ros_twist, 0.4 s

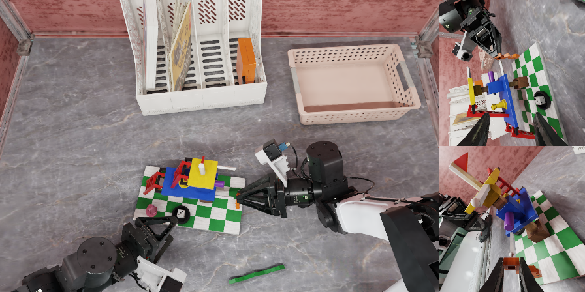R 243 -48 93, -4 97 -23, 69 -14 -71, 17. L 161 100 125, 58 -68 -46, -41 25 -88, 51. Camera 12 -6 847, 42 1 -91, 2 -100 -1

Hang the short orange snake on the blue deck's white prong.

right_twist: {linear: {x: 0.003, y: 0.022, z: -0.001}, angular: {x: 0.00, y: -0.01, z: 0.05}}
right_gripper: {position: 0.000}
left_twist: {linear: {x: 0.000, y: 0.000, z: 0.000}, angular: {x: 0.00, y: 0.00, z: 0.00}}
left_gripper: {position: 0.053}
